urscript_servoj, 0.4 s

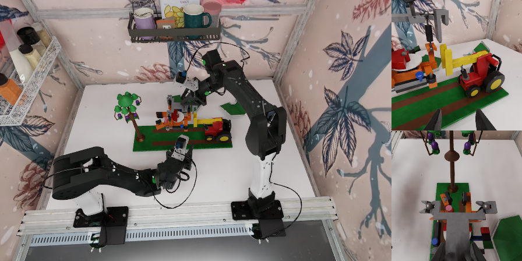R joints 22 112 111 -63 -45 -58, 374 -28 258, 2 78 -63, 100 -1 2, 27. L joints -74 96 32 51 -47 -10, 231 -38 155, 89 -42 -16, -43 -90 -1, 37. Camera -193 -48 893, 55 -3 -83, -4 -100 0
servoj([0.3842, 1.9497, 1.9322, -1.0976, -0.7813, -1.0055]) # right
rq_move(182) # right
servoj([-1.2863, 1.6747, 0.5615, 0.8815, -0.8274, -0.1698]) # left
rq_move(156) # left

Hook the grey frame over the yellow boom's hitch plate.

servoj([0.3833, 1.9456, 1.9151, -1.1329, -0.7908, -1.0327]) # right
rq_move(211) # right
